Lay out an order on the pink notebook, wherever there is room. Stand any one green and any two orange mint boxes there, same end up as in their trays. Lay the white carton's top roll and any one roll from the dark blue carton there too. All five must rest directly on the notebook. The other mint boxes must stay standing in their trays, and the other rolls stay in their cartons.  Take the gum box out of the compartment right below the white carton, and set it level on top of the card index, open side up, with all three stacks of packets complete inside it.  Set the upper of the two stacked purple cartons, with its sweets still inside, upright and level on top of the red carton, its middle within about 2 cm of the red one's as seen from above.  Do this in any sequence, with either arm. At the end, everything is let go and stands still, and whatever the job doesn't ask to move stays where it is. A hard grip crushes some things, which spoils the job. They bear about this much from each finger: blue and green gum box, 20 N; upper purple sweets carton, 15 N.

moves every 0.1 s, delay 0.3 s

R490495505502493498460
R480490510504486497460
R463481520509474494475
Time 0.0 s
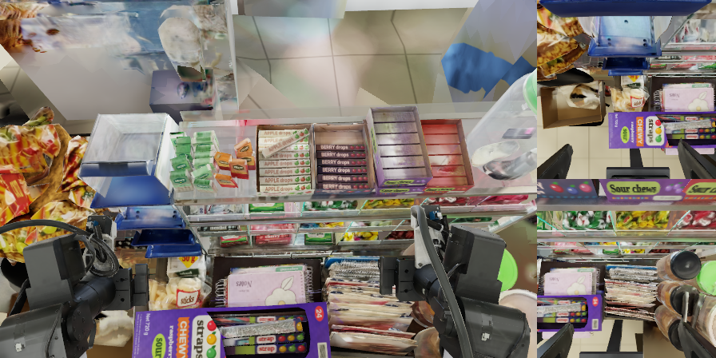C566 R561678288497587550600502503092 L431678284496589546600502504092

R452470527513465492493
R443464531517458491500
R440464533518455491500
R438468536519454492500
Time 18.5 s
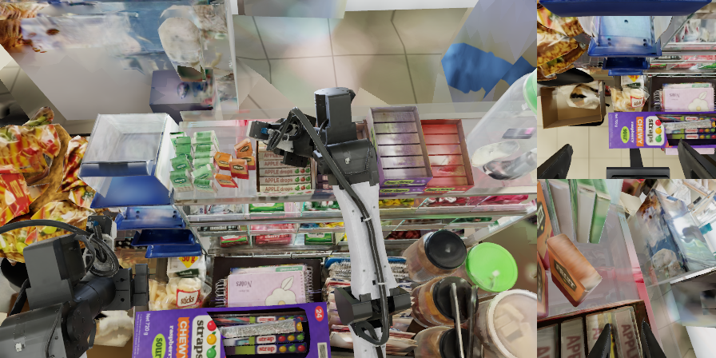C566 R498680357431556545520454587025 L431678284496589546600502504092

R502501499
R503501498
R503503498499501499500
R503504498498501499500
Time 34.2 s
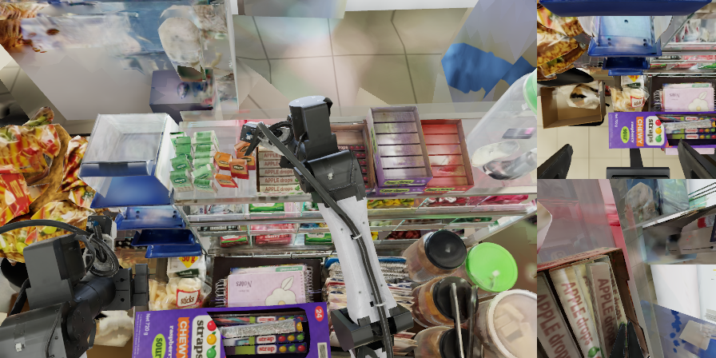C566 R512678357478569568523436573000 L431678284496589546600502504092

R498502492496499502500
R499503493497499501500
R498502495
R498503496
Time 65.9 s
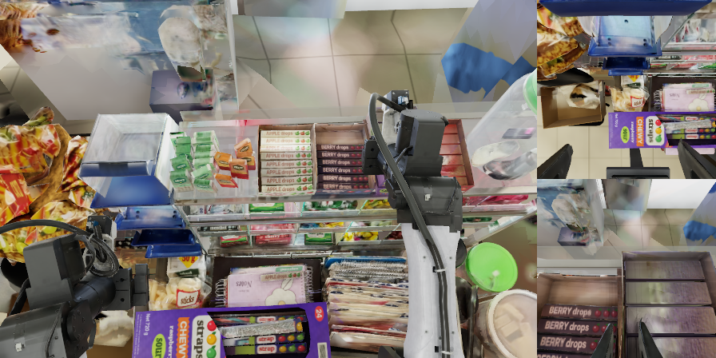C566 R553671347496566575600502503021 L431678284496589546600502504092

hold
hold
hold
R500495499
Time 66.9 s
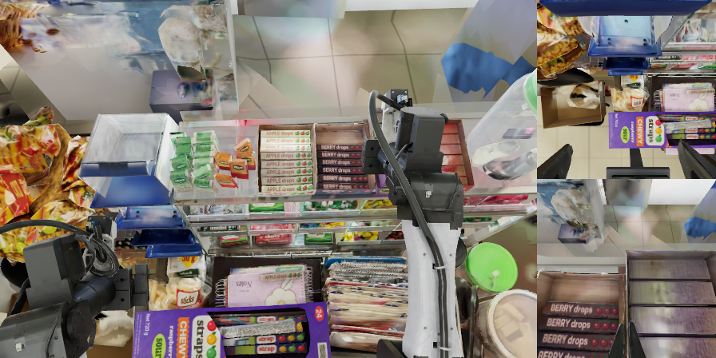C566 R552671347496569573600502504002 L431678284496589546600502504092

R500483500505500500500
R500483500505500500500
R500483500505500500500
R500485499505500500500
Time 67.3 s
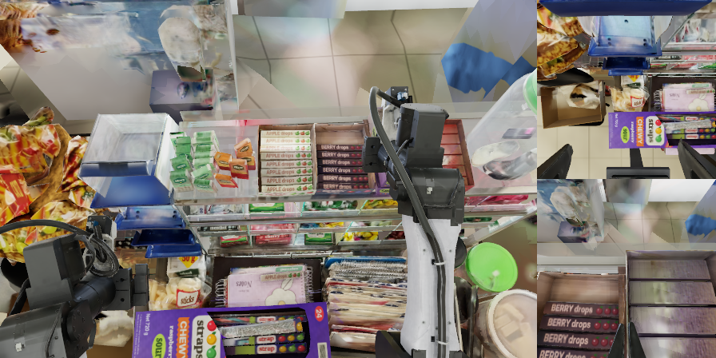C566 R553671347496570572600502503002 L431678284496589546600502504092

R500489499504500500500
R500491499
R500493497
R500493497
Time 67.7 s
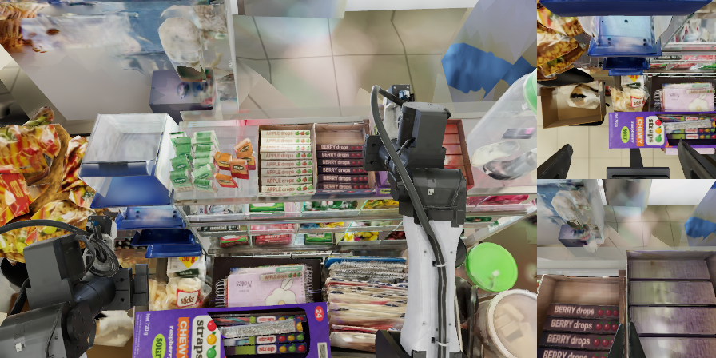C566 R553669348496568574600503503002 L431678284496589546600502504092

R500494497
R500495496
R500495496
R500497497
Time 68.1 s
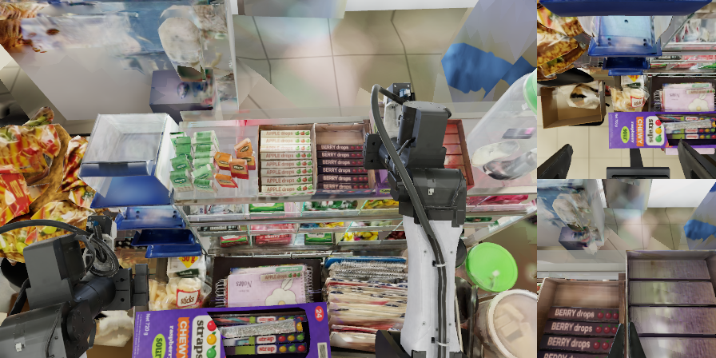C566 R553668348496567574600502503002 L431678284496589546600502504092

hold
R500502500
R500503501
R500502501
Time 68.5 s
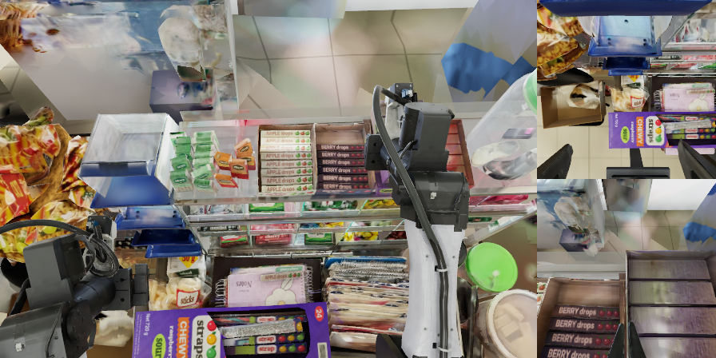C566 R553666347496566575600502503002 L431678284496589546600502504092

R500502501
R500502501
R500502501
R500502501
R500502501
R500502501
R511502501499501500500
R521502500499502500500
R533501500499503500500
R543500501
R531499502501500499500
R524501504501499499500
R519503505
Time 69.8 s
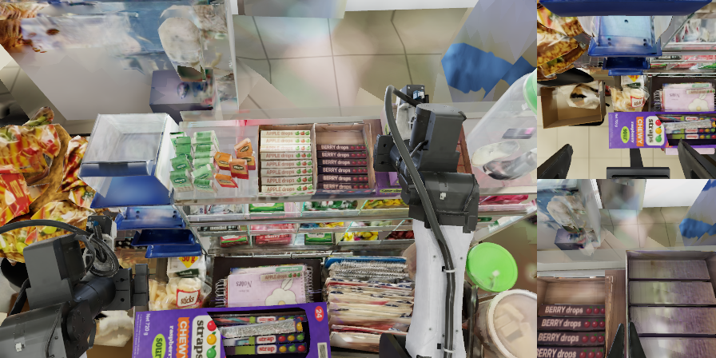C566 R562667346500567574600502497002 L431678284496589546600502504092

R521503505
R520503505500498500500
R514507505
R510509506
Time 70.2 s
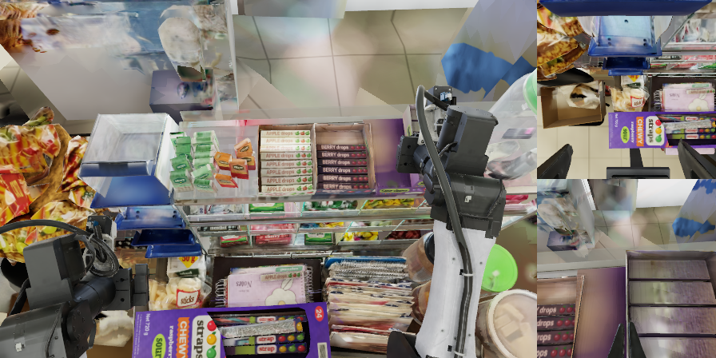C566 R570666345503566575600502495002 L431678284496589546600502504092

R509510506
R509513506499498501500
R507514505
R503513504
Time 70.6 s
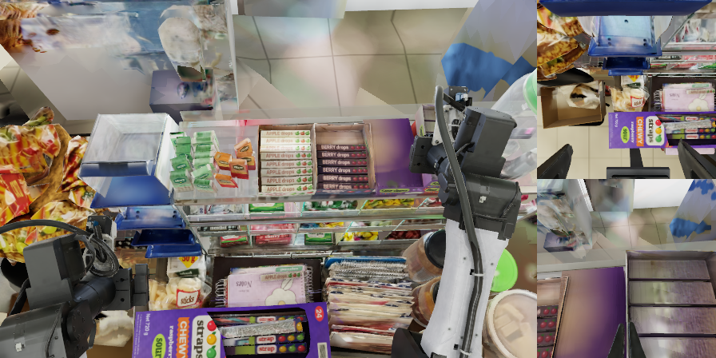C566 R574666345503565576600501494002 L431678284496589546600502504092

R502512504
R501512502
R500505499
R500500497
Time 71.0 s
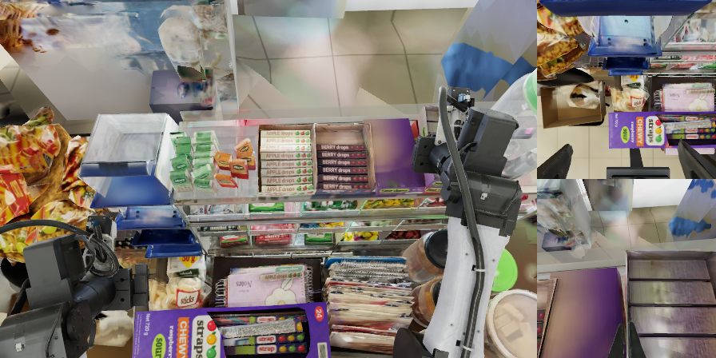C566 R576669346503566575600502494002 L431678284496589546600502504092

R500500497
R500500497
R500500497
R500500497
